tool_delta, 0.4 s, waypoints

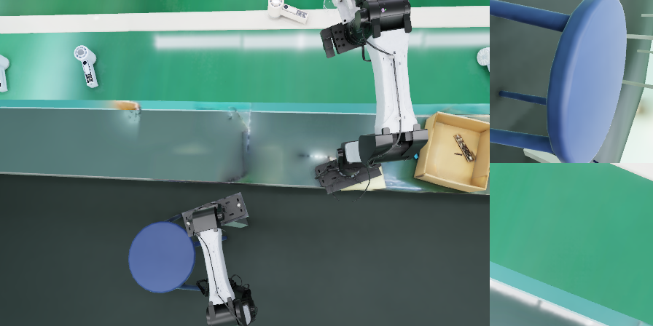R 165 740 492, -14 90 42, 95 0 32, 95. L -306 1289 -185, -86 49 15, -47 -87 11, 95. Camera 1037, -12 97 22, 99 12 0

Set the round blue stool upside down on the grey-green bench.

R500500500 L493506502496499496500
